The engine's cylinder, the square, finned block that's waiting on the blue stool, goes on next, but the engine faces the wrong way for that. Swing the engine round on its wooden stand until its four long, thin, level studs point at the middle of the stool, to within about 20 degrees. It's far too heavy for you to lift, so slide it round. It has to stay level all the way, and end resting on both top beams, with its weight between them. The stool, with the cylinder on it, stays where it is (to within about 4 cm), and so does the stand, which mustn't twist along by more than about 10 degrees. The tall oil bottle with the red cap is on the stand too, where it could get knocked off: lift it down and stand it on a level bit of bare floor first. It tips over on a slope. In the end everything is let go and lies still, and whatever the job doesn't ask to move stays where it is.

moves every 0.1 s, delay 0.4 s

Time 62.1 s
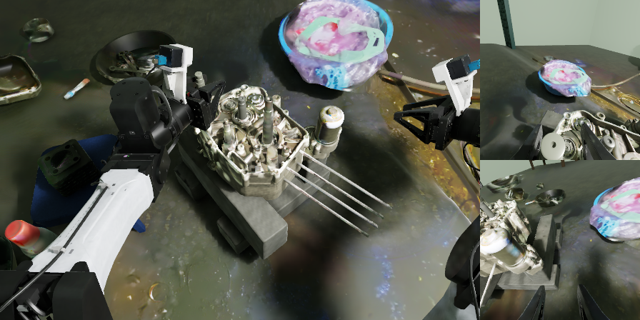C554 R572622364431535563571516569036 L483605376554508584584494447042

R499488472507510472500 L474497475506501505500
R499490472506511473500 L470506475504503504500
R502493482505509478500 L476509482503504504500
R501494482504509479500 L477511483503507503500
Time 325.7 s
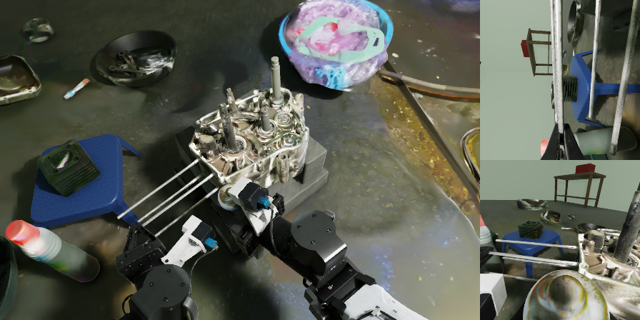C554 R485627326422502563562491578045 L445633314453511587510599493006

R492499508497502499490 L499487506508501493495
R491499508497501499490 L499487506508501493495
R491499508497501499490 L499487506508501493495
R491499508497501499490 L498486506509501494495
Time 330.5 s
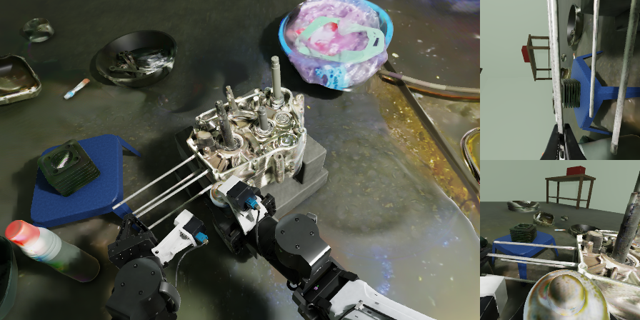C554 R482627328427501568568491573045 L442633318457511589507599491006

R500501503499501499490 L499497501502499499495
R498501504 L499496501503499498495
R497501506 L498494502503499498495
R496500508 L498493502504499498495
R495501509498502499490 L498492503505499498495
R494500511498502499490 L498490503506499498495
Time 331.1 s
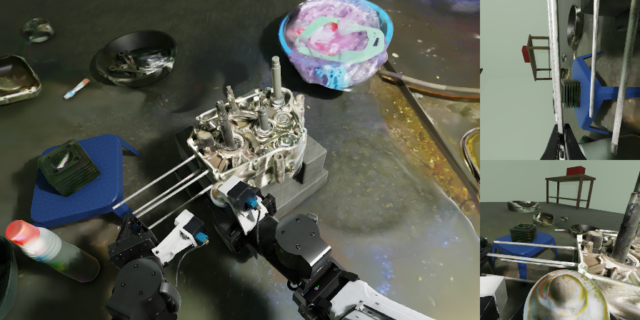C554 R483627328427501568568491573045 L442633318457511590507599491006

R494500512498503499490 L498489503506499498495
R493500514498503499490 L498488504507499497495
R493500514498503499490 L498488504507499497495
R493500514498503499490 L498487504507499498494
R493500514498503499490 L499487504507499498494
R493500514498503499490 L499487504508500498494
R493500514498503499490 L499486505508500498494
R493499514498504499490 L498486505508500498494
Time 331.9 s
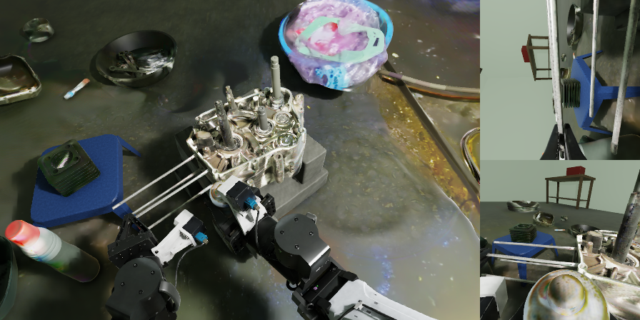C554 R482627328427501569568491572045 L441633318456511589507599491007

R493499514498504499490 L498486505508500498494
R493500514498503500490 L499486505508501498494
R494499514498503500490 L499486505509500498494
R494499514499503500490 L499486505509501498494
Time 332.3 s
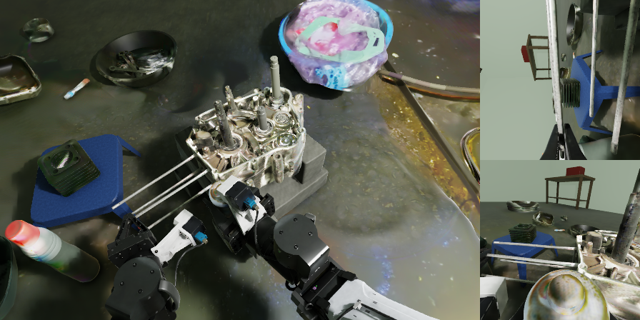C554 R482627328428500569569491572045 L441633318457512589507599491007

R494499514499503500490 L499486504509501498494
R494499514499503500490 L499486504509501498494
R494499514499503500490 L499486504509501498494
R494499514499503500490 L499486504509501498494
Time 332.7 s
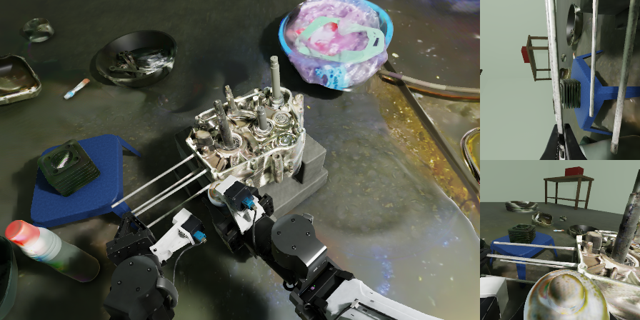C554 R482627328428500570569490571045 L441633319457511590506599490007

R494499514499503500490 L499486504509501498494
R494499514 L499486504509501498494
R494499514 L499486504509501498494
R494499514 L499486504509501498494
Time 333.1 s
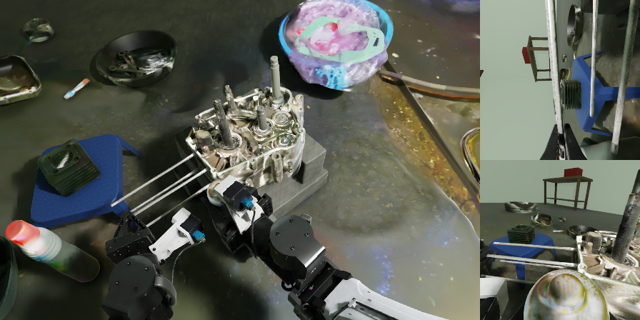C554 R481627329429499570570490571045 L440633320457511590506599491007

R494499514 L499486504509501498494
R494499514 L499486504509501498494
R494499514 L499486504509501498494
R494499514499502500490 L499486504509501498494
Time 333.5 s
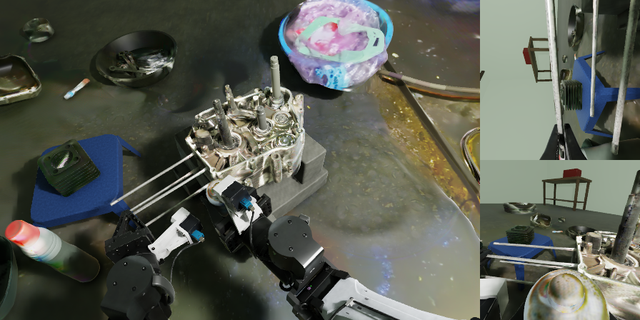C554 R481627329429499571570490570045 L440633320458510590505599491007

R494499514 L499486504509501498494
R494499514 L499486504509501498494
R494499514 L499486503509500498494
R494499514499503500490 L499486504509501499494
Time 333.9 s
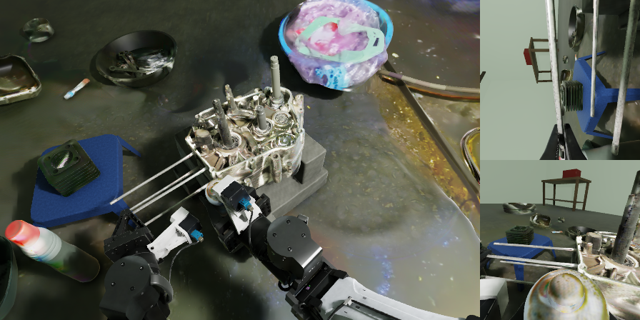C554 R481627329430498571571490570045 L439633321459509591505600492007

R494499514 L499486504509501499494
R494499514499503500490 L499486504509501499494
R495499514 L499486504508501498494
R495499514 L499486503508501498494
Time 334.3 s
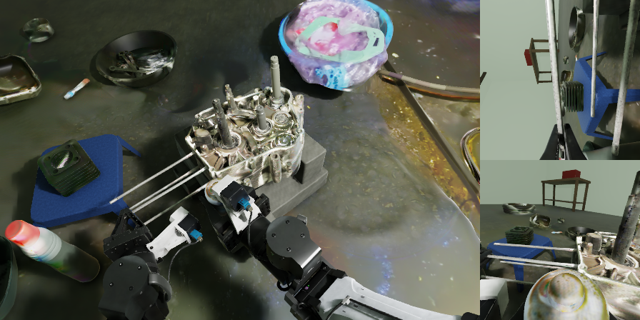C554 R480627329430498571571490570045 L439633321459509591504600492007

R494499514 L499486504508501498494
R494499514 L499486504508501499494
R494499514499503500490 L499486504509501499494
R495499514 L499486503509501499494
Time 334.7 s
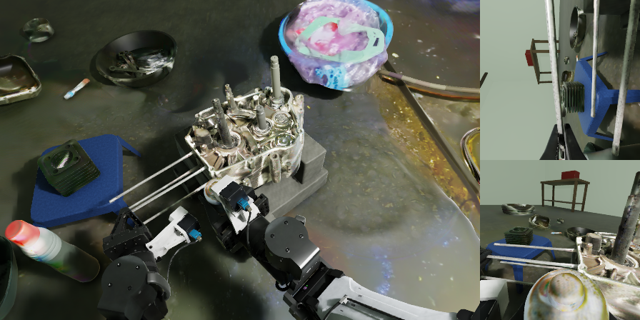C554 R480627329430497572572490569045 L439633321460508591504600493007

R495498514 L499486503509501499494
R495499514 L499485503509501499494
R495499514 L499486503508501499494
R494498514500503500490 L499485504508501499494
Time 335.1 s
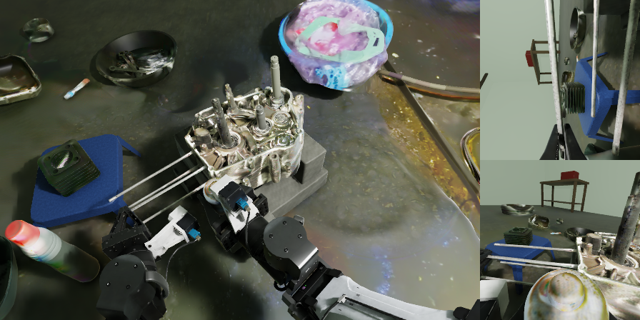C554 R480627330431497572572490569045 L438633322460508591503600493007

R495498514 L499486503508501499494
R495498514 L499486503508500498494
R495499514 L500486502508500498494
R496499514 L500485502509500498494
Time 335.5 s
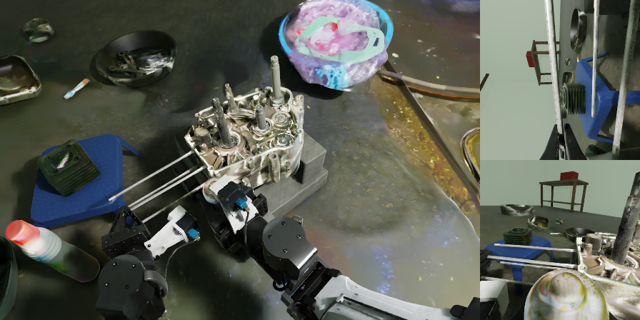C554 R479627330431497572572490568045 L438633322461508592503600493007

R496499514 L500486502509500498494
R496499514 L500486502509500498494
R496498514 L500485502509500498494
R496499514 L500486502508500498494
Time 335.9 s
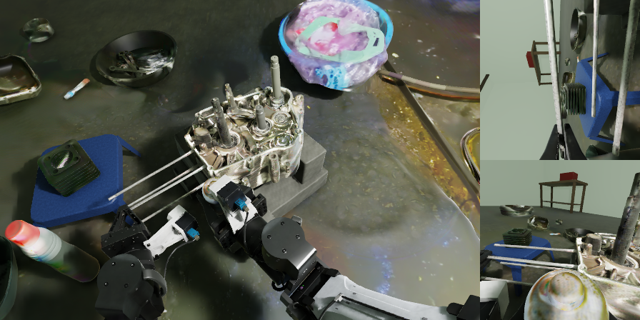C554 R479627330431496573573490568045 L438633323461507592503600493007

R496499514 L500485502508500498494
R496499514 L500486502508500498494
R496499513 L500486502508500498494
R496499513 L500486502508500498494
R496499514 L500486502508500498494
R495499514 L500486502508501498494
R495499514 L499486502508501498494
R495499514 L499486503508501498494
R494499514 L499486503508501498494
R494499515 L499486503508501498494
R494499515 L498486504508501498494
R494499515 L498486504508501498494
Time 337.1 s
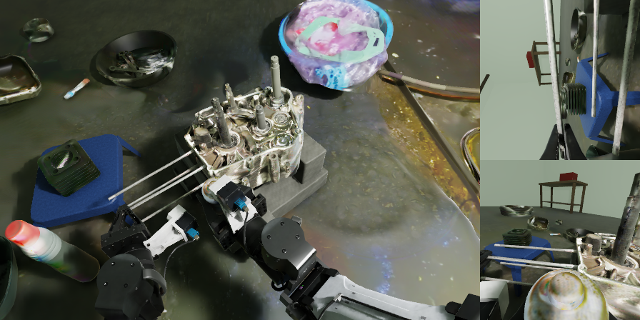C554 R479627330432496573573490568045 L438633323461507592502600493007

R494499515 L498486504508501498494
R494499515 L498486503508501498494
R494499515499502499490 L498486503508501498494
R494499515 L498486504508501499494
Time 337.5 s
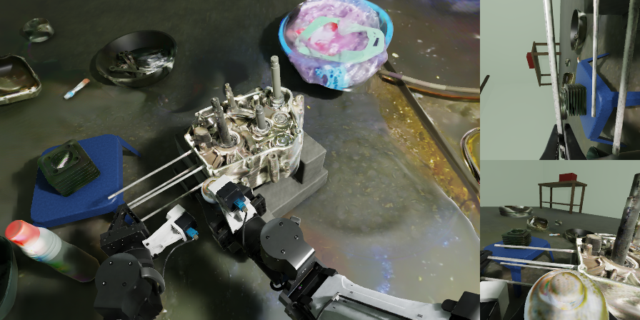C554 R479627330432495573573490567045 L437633323462507592502600493007

R494499515499503499490 L498486504508501499494
R494499515499503499490 L498486504508501499494
R494499515499503499490 L498486504508501499494
R494499515499503499490 L498486504508501499494
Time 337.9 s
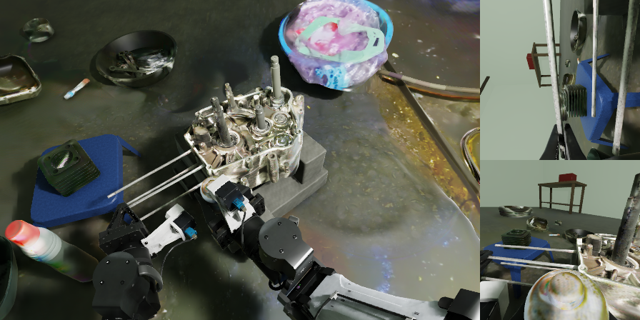C554 R478627331432495573573490567045 L437633324463507592502600493007

R500500500500500500490 L500500500500500500494
hold
R504500497 L503499496
R504500497 L502499496
